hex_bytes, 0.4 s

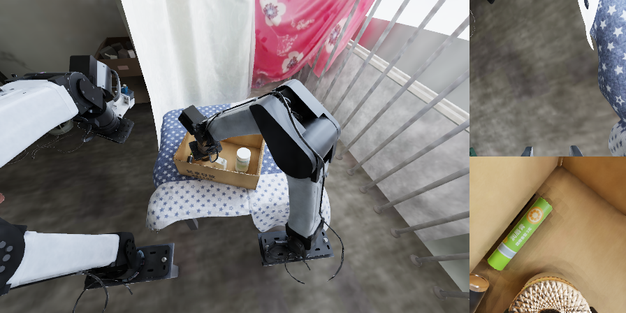R -95 530 411, -17 89 42, 90 -3 44, 49. L -341 387 358, -32 86 40, 91 40 -13, 27. Camera 580, 3 80 59, 100 -4 0

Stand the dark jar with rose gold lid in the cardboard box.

7FD80082C7FF7F68089CC800800800800800800B79
